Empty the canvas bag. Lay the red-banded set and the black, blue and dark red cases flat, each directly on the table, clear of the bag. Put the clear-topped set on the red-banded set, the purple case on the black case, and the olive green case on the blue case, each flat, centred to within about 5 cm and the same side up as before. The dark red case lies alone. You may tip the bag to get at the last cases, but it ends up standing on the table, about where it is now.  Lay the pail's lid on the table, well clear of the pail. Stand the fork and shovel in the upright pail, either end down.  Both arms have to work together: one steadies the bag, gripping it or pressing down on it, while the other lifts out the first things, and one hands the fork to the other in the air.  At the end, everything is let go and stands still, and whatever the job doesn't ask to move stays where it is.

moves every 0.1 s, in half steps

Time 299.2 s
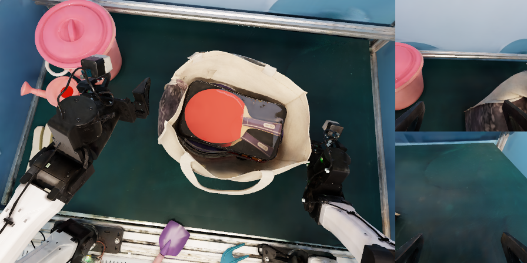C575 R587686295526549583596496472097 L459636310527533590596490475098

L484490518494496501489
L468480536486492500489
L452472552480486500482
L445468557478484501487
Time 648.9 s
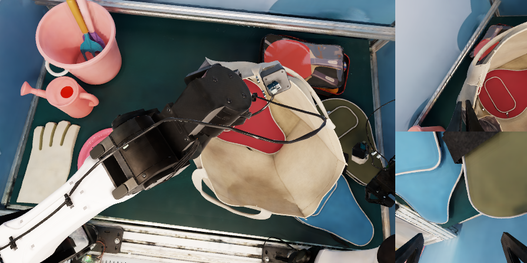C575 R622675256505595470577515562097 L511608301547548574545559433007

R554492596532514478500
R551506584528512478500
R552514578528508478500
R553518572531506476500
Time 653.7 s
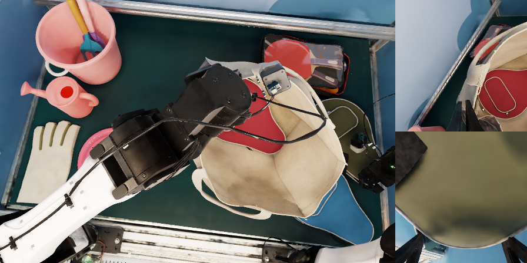C575 R628687265512597480582502558097 L511608301547548574545559433007

R507528509
R505526507
R505524505
R504524503
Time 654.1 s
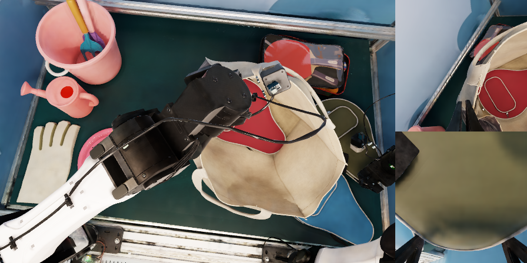C575 R629688265512597481582501558097 L511608301547548574545559433007

R504524503
R502520502
R502512502
R500506500
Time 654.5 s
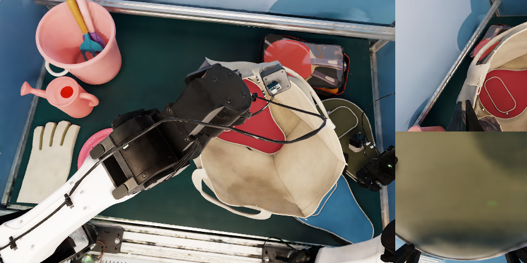C575 R629690265512597481582502558097 L511608301547548574545559433007

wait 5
R500496500
R500492500
R500492500
R500492500
R500492500500502500460
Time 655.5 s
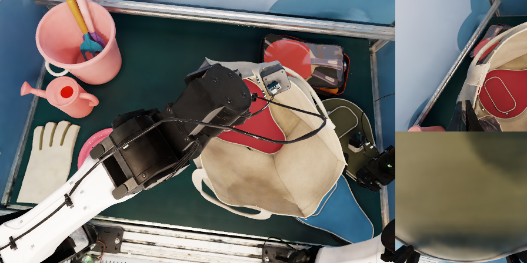C575 R629691266512597480582502558093 L511608301547548574545559433007

R500492500500502500460
R500492498500502500460
R500492498500500500460
R500492500500500500460
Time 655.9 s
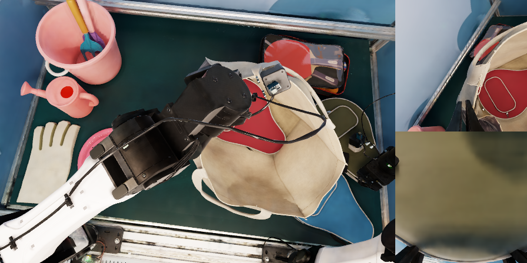C575 R629690265512597480582502557088 L511608301547548574545559433007

R498476500
R499458504
R499448506
R499444508
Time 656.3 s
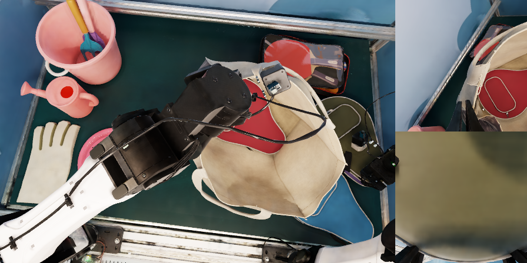C575 R629686266510597479582504557088 L511608301547548574545559433007

R497458506
R497470504
R499480504
R501482506505500495490
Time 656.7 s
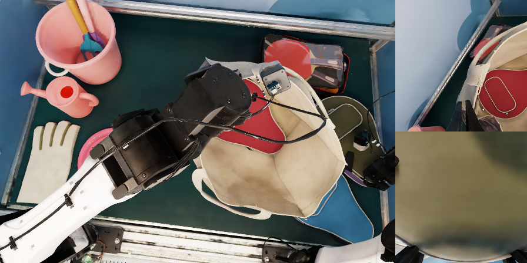C575 R629684265509597477582505557088 L511608301547548574545559433007

R503482508507500495490
R503486508505500495490
R503492506
R503500506
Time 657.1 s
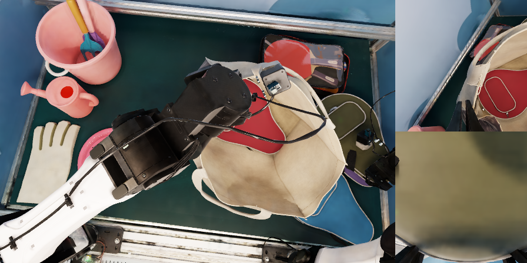C575 R629681265511597480583502556088 L511608301547548574545559433007

R500502504
R500502504
R500504502
R500504502
R500504502
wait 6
R507492479504496498490
R513482458507492495490
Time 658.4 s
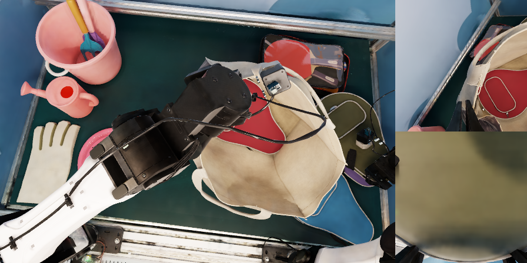C575 R629682265512597481582501557088 L511608301547548574545559433007

R514476434507488493490
R516468419509486491490
R514476416507486493490
R507488412503484496490
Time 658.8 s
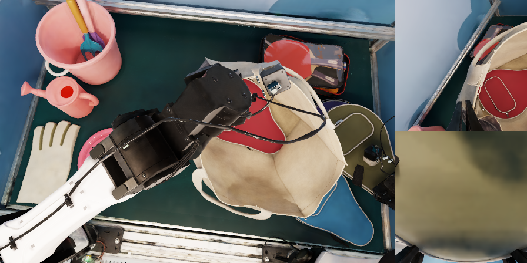C575 R630678255516598486581496559088 L511608301547548574545559433007

R501498411502482498490
R495504410500482498490
R485506413500480498490
R480510418500480498490
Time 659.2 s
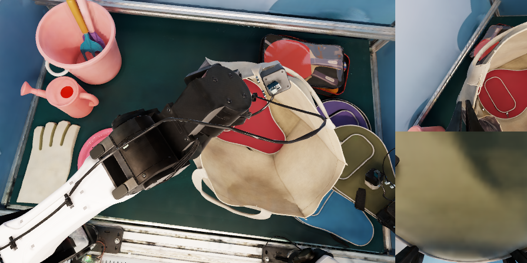C575 R629677238518598487577495563088 L511608301547548574545559433007

R470516421498480498490
R462522424496480499490
R456534435492480499490
R455540447492482501490
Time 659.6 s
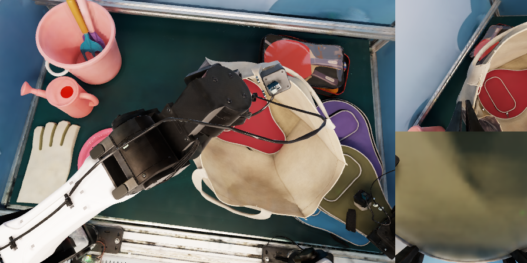C575 R623680227519597487573495568088 L511608301547548574545559433007

R469532463492486501490
R481536474494492503490
R488536483496496502490
R486540484495498505490
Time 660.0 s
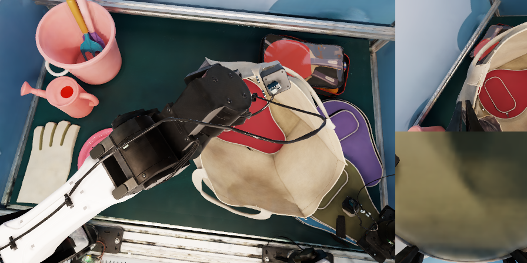C575 R618686224518597486570497572088 L511608301547548574545559433007

R486536484495500505490
R488532485495500505490
R488530485495500507490
R490526485495500507490
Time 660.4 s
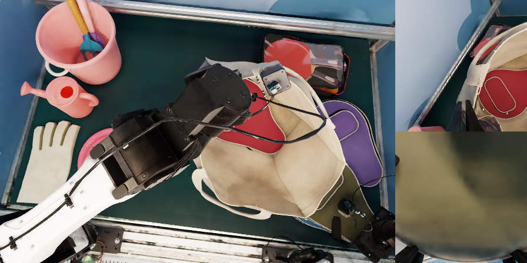C575 R617689223517597485570499572088 L511608301547548574545559433007

R490526487495500505490
R492526487495500505490
R492530487495500505490
R492528487495500505490
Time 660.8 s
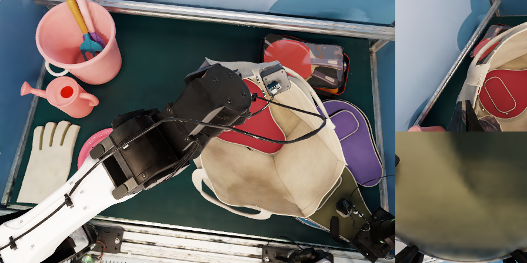C575 R617691223516598485570499572088 L511608301547548574545559433007

R492524487495500505490
R492518487495500505490
R490516487495500505514
R490514487495500505510
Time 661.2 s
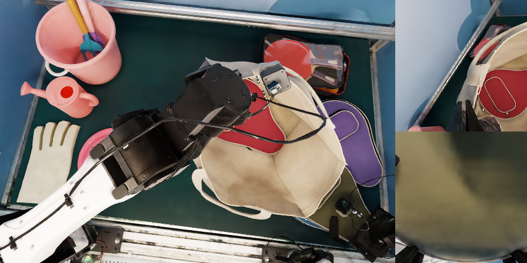C575 R617692223516598485570499572092 L511608301547548574545559433007

R490514487495500505509
R490514487495500505500
R490512487495500505500
R495506491
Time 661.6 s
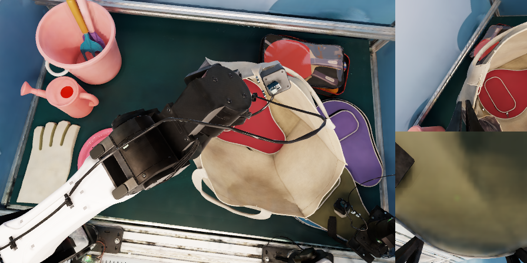C575 R617693222515598485570500571097 L511608301547548574545559433007

R495504491
R495502491
R495502493
R495500495
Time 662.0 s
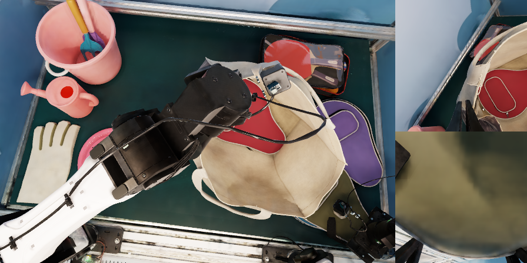C575 R616694221515597483570502571097 L511608301547548574545559433007

hold
hold
hold
hold
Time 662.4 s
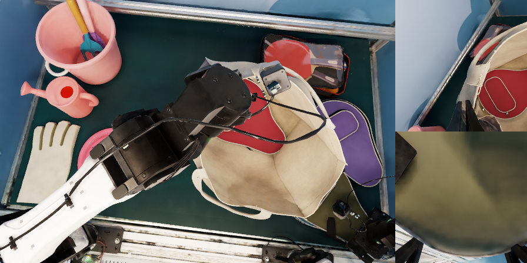C575 R616694221514597483570502572097 L511608301547548574545559433007

R502476504502500498500
R507454505
R511420511505500495500
R518394518509500491500
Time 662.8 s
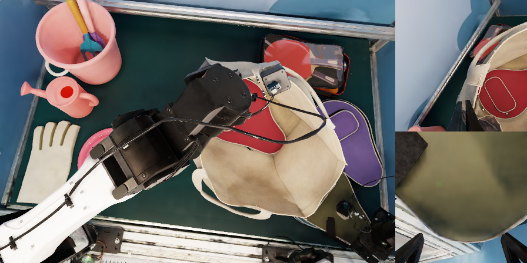C575 R617688222515597483570502572097 L511608301547548574545559433007

R506378519515502490500
R490376517520504496500
R468370522528506497500
R457364529536510498500
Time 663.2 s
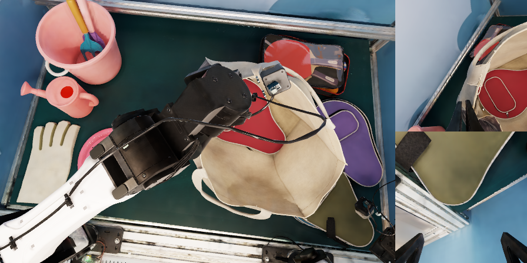C575 R618671224521597490570493571097 L511608301547548574545559433007

R451364540546514496500
R445366547552514496500
R444376551556514497500
R444380555558514497500
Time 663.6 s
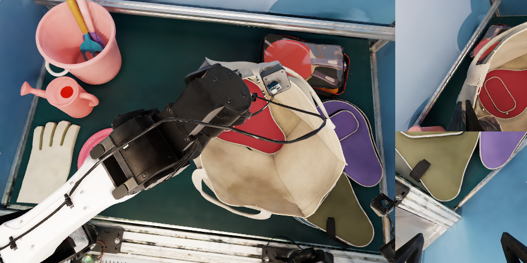C575 R611647229527596512573472562097 L511608301547548574545559433007

R446378555560514499500
R447374557563514500500
R440376554561514503500
R434380552557512503500
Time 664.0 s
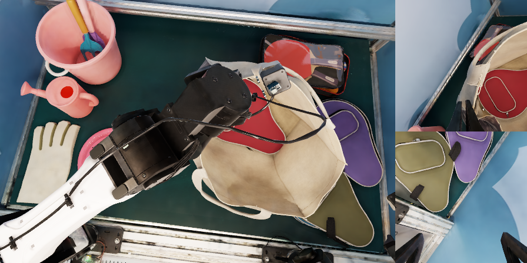C575 R604630234531589534575455548097 L511608301547548574545559433007

R430398551549508506500
R433412548545506507500
R437428548539502509500
R441430546537502510500
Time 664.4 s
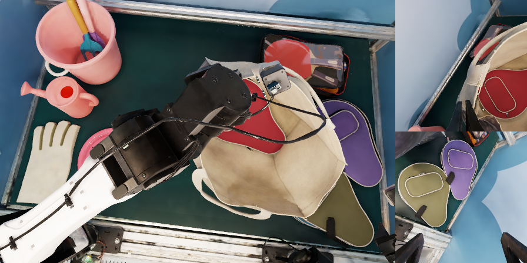C575 R592618240527582550575449543097 L511608301547548574545559433007

R443432545533500510500
R443436543532500512500
R442446551530498516500
R441458558527498519500
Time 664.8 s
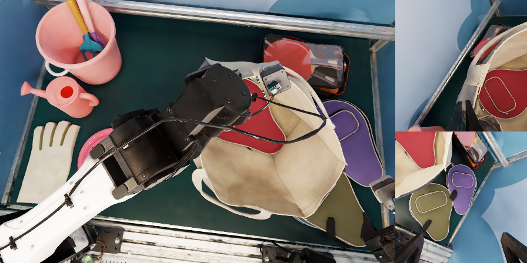C575 R582612244519578559574449544097 L511608301547548574545559433007

R439470562525496519500
R438476566525494519500
R434478567525494519500
R427482565523494521500
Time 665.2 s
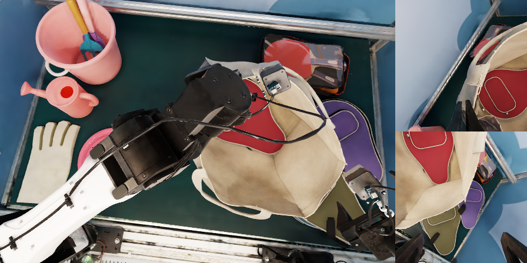C575 R570613250505578562572454552097 L511608301547548574545559433007

R423484566523492521500
R421486566521492524500
R419490564521492524500
R417490565521490522500
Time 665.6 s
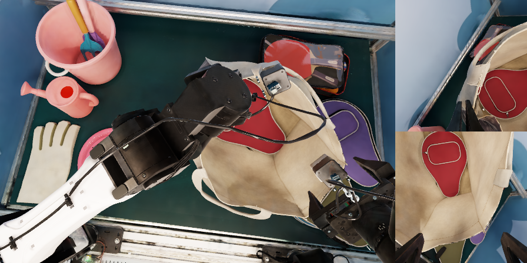C575 R558616256494578562570459559097 L511608301547548574545559433007

R434510567516494514500
R452524568511500507500
R468540568506506499500
R474544566504506498500
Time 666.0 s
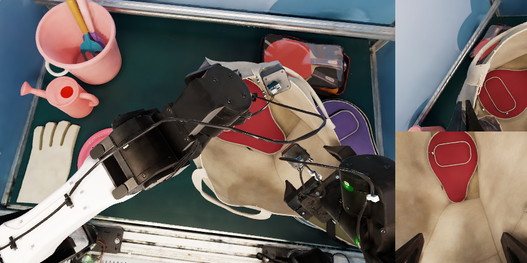C575 R552626262494583556567462563097 L511608301547548574545559433007

R476546563504506498500
R478548563504506498500
R476552563503506496500
R476554563503506496500
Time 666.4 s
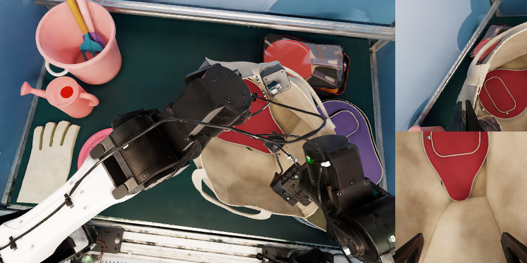C575 R551639268501588548565463566097 L511608301547548574545559433007

R477556561503506496500
R477558561501506496500
R479558559501504496500
R481562559501504496500
